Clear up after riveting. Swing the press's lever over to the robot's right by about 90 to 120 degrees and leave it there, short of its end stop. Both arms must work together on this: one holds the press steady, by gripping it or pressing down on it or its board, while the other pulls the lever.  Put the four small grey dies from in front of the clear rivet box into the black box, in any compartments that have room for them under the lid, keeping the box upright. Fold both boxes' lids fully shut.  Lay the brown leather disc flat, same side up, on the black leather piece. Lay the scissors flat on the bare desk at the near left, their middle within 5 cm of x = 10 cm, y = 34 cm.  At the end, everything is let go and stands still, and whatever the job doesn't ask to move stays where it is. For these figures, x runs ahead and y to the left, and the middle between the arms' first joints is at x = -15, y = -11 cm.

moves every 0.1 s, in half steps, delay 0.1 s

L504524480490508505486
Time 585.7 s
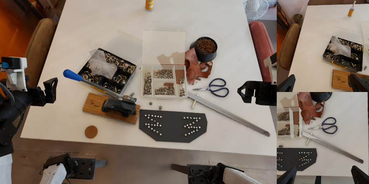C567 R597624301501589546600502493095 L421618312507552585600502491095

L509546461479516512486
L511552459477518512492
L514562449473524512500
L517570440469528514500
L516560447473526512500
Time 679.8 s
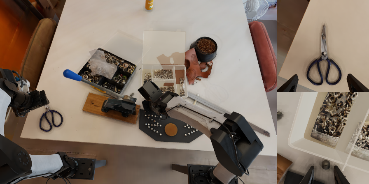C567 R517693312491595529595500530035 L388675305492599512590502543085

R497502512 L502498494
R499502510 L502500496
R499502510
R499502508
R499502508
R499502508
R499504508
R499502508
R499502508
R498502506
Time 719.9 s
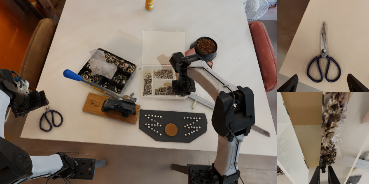C567 R557691323515598486599484496016 L389674304493599511590502543085

R496502502
R496502502
R496502500
R494502500
R494502500
R496502500
R496502500
R494502500
R494502500
R494502500
R494502500
R496502500
R496502500
R496502500
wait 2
R498502498500500500495
R498502500500500500495
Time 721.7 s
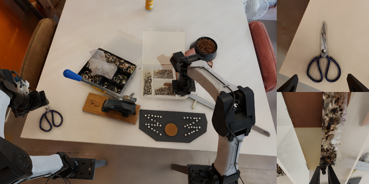C567 R557691324515598487599485496015 L389674304493599511590502543085

R500502498500500500495
R500502498500500500495
R500500498500500500495
R500500498500500500495
R500500498500500500507
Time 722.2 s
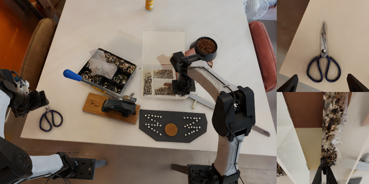C567 R557691324514598488599485496010 L389674304493599511590502543085

hold
hold
hold
hold
hold
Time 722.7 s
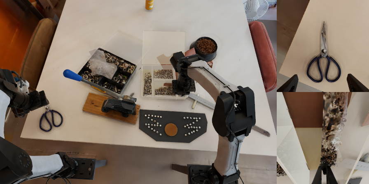C567 R557691324514598488599485495010 L389674304493599511590502543085

R500488502
R498472506
R497450512
R493428519
R487406533
R483394539494500498500
R462424533496488502500
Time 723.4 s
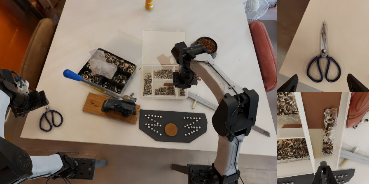C567 R554677331512599494599488495010 L389674304493599511590502543085

R446470506496478504500
R432508479496466504500
R409516491507460510500
R426514502509468509500
R423494518521468514500
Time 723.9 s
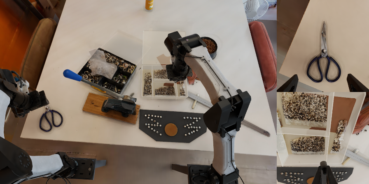C567 R544670334509600499599492508010 L389674304493599511590502543085

R420482528530468520500
R436482523525474516500
R420482526527470518500
R408486529530466520500
R426492524525472516500
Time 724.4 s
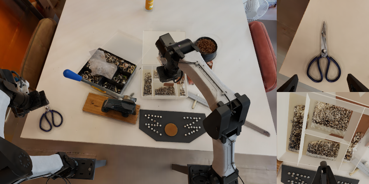C567 R532669336499599512596498526010 L389674304493599511590502543085

R416488525527468518500
R408482529532466522500
R424480528527472518500
R414478527530470520500
R406476529532466522500
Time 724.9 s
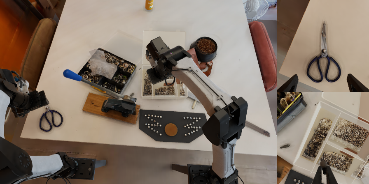C567 R519669338488597522590502543010 L389674304493599511590502543085

R422480524528472520500
R410476525530468522500
R402474528532464524500
R418472526528472520500
R408472525530468522500
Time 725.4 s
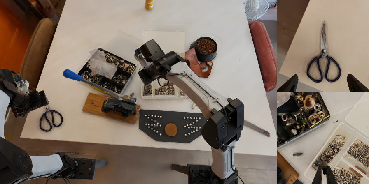C567 R508669340476592530582503557010 L389674304493599511590502543085

R400476526532464524500
R417480522528470520500
R409490521528466522500
R404500524530464522500
R400524530523464518500
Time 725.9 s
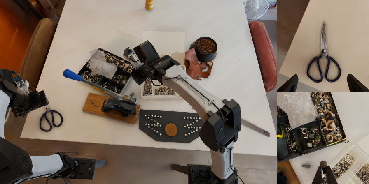C567 R495666343460584537570501572010 L389674304493599511590502543085

R400550532515466511500
R406572531506472506500
R418578528504476504500
R428570524504480504500
R433560521504486506500
